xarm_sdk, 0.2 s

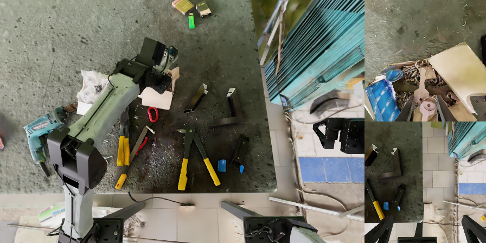R 276 -360 308, 46 0 -89, -1 -100 0, 95. L 525 76 93, 43 -18 -89, -60 -79 -13, 30. Camera 157 3 751, 29 0 -96, -1 -100 0
right.set_servo_cartesian([276.0, -360.2, 308.5, -179.8, -27.6, -0.7])
right.set_gripper_position(850)
left.set_servo_cartesian([524.9, 75.8, 93.0, -171.8, -26.4, -41.1])
left.set_gripper_position(269)

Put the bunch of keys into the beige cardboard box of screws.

right.set_servo_cartesian([276.0, -360.2, 308.6, -179.8, -27.6, -0.7])
left.set_servo_cartesian([525.3, 73.9, 89.7, -172.2, -26.7, -41.3])
left.set_gripper_position(217)
